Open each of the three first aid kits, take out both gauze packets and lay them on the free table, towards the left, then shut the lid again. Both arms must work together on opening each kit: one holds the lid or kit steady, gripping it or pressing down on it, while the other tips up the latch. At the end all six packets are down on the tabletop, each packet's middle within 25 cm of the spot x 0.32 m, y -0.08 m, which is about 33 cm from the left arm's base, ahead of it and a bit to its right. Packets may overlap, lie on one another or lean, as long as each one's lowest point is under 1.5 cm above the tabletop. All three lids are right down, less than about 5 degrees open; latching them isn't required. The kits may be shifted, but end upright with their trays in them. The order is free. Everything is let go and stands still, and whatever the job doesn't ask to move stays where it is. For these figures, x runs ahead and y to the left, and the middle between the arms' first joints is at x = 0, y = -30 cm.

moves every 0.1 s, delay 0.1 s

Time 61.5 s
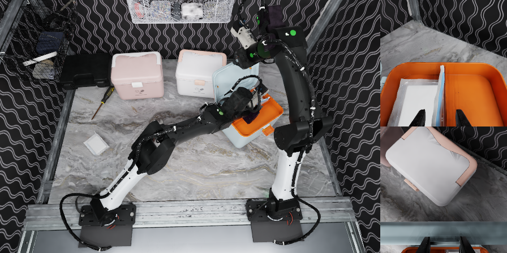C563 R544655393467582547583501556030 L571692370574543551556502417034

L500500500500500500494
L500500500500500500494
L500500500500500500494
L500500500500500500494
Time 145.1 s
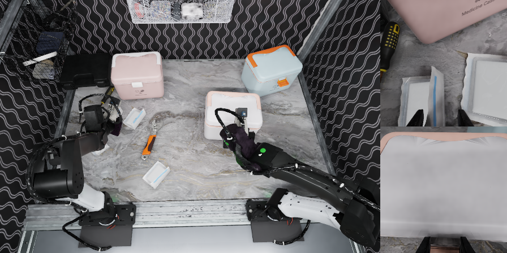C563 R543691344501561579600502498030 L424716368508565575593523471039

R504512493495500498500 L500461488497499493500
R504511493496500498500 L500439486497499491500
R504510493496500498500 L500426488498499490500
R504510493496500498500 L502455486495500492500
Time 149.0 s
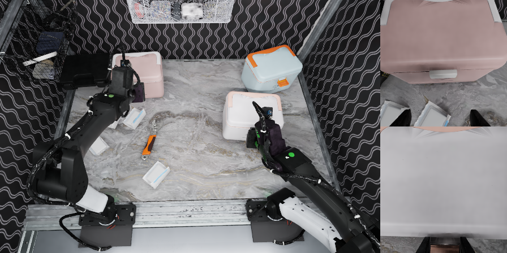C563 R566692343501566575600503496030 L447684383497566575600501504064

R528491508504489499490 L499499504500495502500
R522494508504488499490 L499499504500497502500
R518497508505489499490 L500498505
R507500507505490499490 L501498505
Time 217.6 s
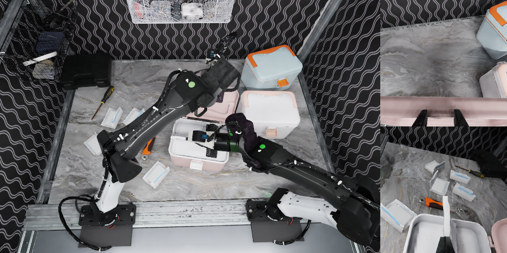C563 R500674321412540525512466593001 L518655364511568572599502483031

R542483493507508492500
R558485495500507491500
R570489496492506491500
R572491492486503492500
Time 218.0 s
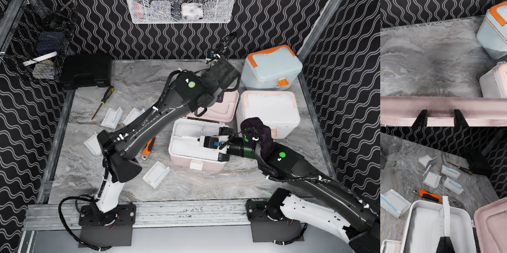C563 R513668320416542535517458589001 L518655364511568572599502483031

R570496483481498493500
R567502475477495494500
R565503469476492496500
R561502465475489499500
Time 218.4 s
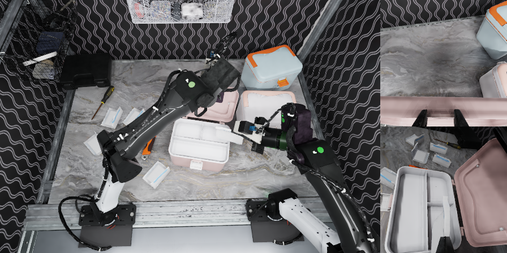C563 R539663324425552539525468591001 L518655364511568572599502483031

R533503465480488502500
R506499462487486504500
R489494464495487505500
R491488475499492504500
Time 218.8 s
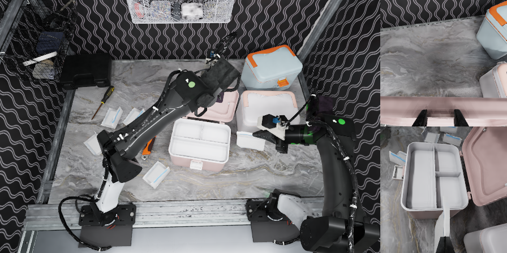C563 R553667321425561525521486597001 L518655364511568572599502483031

R494490484499496503500
R495491488499497503500
R495491490499498503500
R496491491499499503500
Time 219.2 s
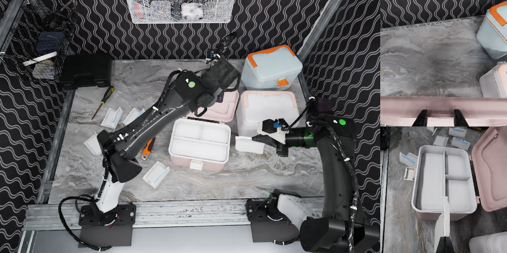C563 R552666318423560522516486598001 L518655364511568572599502483031

R496491491
R496492491
R496492491
R496492491
R496492491
R496492491
R497493493
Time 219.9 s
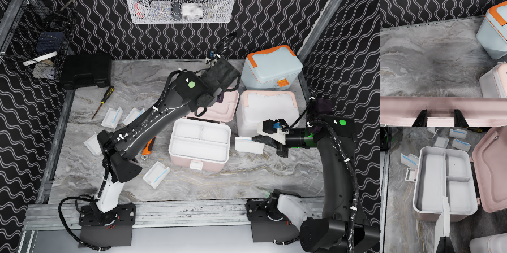C563 R552666318423559521516486598001 L518655364511568572599502483031

R498495495
R499498497
hold
hold
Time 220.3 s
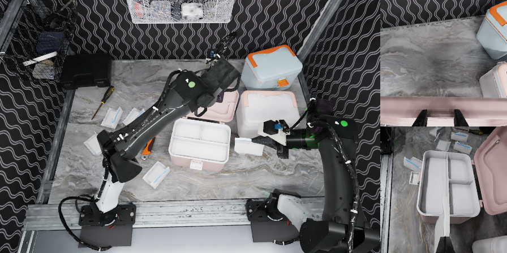C563 R551664316422559521516487598001 L518655364511568572599502483031

hold
hold
hold
hold
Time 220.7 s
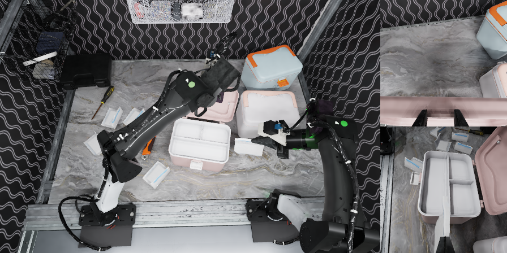C563 R551664316421558520516487598001 L518655364511568572599502483031

R473496500503496505500
R446492499506493511500
R425491500508491516500
R422489510508495519500
R421487525507498521500
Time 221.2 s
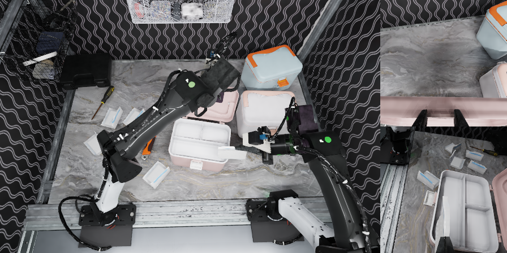C563 R535663308414550510501482598001 L518655364511568572599502483031

R419487534508500522500
R416487538508501523500
R414485537510500525500
R412482535512499527500
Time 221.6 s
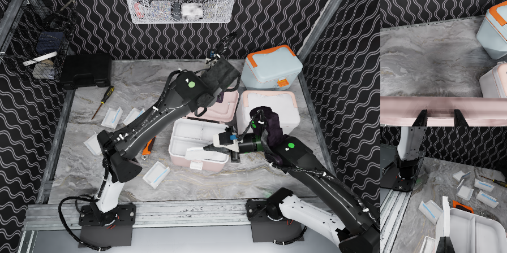C563 R510665310407536499492482598001 L518655364511568572599502483031

R413481532513498529500
R415478527514497532500
R417478524514496532500
R421488523513501517500
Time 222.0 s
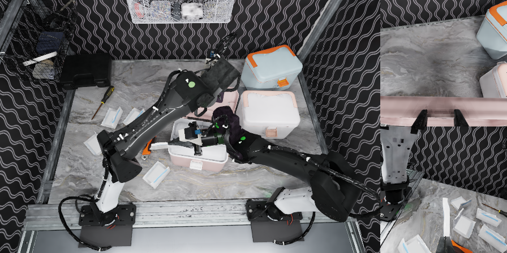C563 R482668316402517490486475596001 L518655364511568572599502483031

R425503521511506500500
R428507519513510488500
R429518522515513479500
R431545524512516470500
